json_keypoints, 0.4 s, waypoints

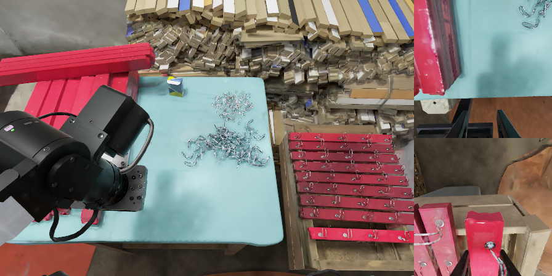R 163 -651 -243, 0 0 -100, -100 5 0, 35. L 181 149 135, 16 0 -99, -3 -100 -1, 34. Camera 56 5 569, 48 1 -88, 1 -100 0
{"right": {"points": [162.1, -651.6, -123.0, 189.7, -652.4, -242.9, 135.3, -649.8, -243.0]}, "left": {"points": [161.6, 149.1, 253.9, 180.2, 122.5, 135.3, 181.7, 176.5, 135.7]}}

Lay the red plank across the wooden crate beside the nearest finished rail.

{"right": {"points": [165.7, -655.0, -141.3, 175.4, -655.3, -261.3, 155.4, -654.4, -261.3]}, "left": {"points": [161.5, 149.1, 253.9, 180.2, 122.3, 135.3, 181.7, 176.6, 135.7]}}
